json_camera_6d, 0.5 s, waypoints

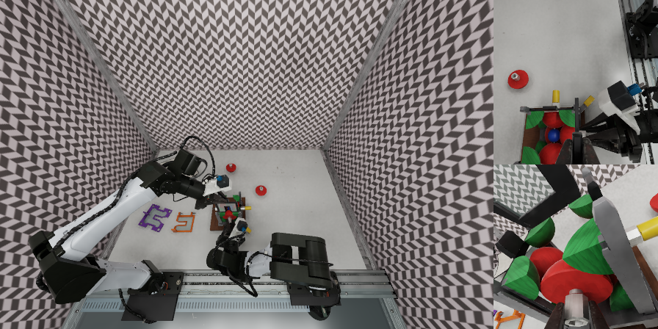R -75 250 700, -14 -62 77, 86 31 41, 18. L -82 127 577, 74 42 53, 1 78 -63, 7. Camera 799, -1 -63 -77
{"right": {"position": [-0.075, 0.250, 0.700], "rotation": [0.496, -0.717, -0.490, 0.857, 0.314, 0.408], "gripper": 0.018}, "left": {"position": [-0.082, 0.127, 0.577], "rotation": [0.676, -0.469, -0.568, 0.008, 0.776, -0.631], "gripper": 0.007}}

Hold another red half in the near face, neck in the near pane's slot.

{"right": {"position": [-0.075, 0.253, 0.701], "rotation": [0.481, -0.728, -0.489, 0.865, 0.303, 0.399], "gripper": 0.005}, "left": {"position": [-0.082, 0.127, 0.577], "rotation": [0.676, -0.469, -0.568, 0.009, 0.776, -0.631], "gripper": 0.000}}
